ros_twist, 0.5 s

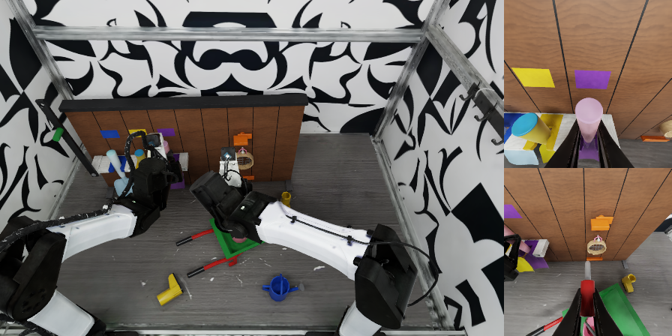R 339 -17 238, 86 3 -51, 4 -100 0, 16. L 452 173 214, 98 6 -20, 7 -100 5, 23. Camera -127 -58 870, 63 -2 -78, 0 -100 2

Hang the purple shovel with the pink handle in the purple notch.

right_twist: {linear: {x: 0.000, y: 0.000, z: 0.000}, angular: {x: 0.00, y: 0.00, z: 0.00}}
right_gripper: {position: 0.002}
left_twist: {linear: {x: 0.004, y: 0.000, z: -0.017}, angular: {x: 0.00, y: 0.00, z: 0.00}}
left_gripper: {position: 0.012}
